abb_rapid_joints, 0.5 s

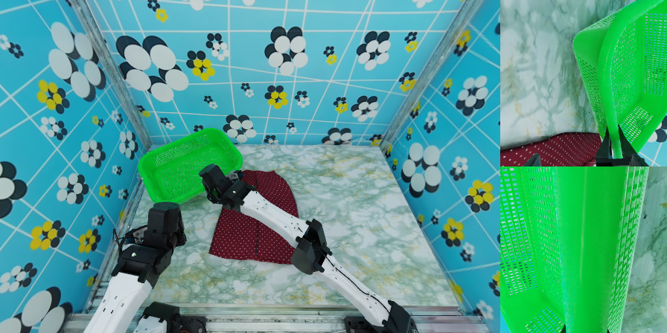R joints 55 163 164 -39 16 101, 452 234 109, 67 46 -59, -49 -33 -81, 16. L joints -11 47 40 -36 -18 -108, 268 309 173, 73 18 -66, 64 16 75, 61. Camera -46 66 797, 64 1 -76, 0 -100 -1
T_ROB_R: MoveAbsJ [54.5,163.0,163.8,-39.0,16.3,100.5], vmax, fine, tool0;
T_ROB_R: g_MoveTo 16.5;
T_ROB_L: MoveAbsJ [-11.0,46.8,39.5,-36.4,-17.6,-107.5], vmax, fine, tool0;
T_ROB_L: g_MoveTo 61.1;

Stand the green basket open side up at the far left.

T_ROB_R: MoveAbsJ [54.2,158.7,148.0,-24.9,15.3,98.7], vmax, fine, tool0;
T_ROB_R: g_MoveTo 0.0;
T_ROB_L: MoveAbsJ [-11.2,46.3,40.7,-37.9,-18.8,-107.7], vmax, fine, tool0;
T_ROB_L: g_MoveTo 60.9;
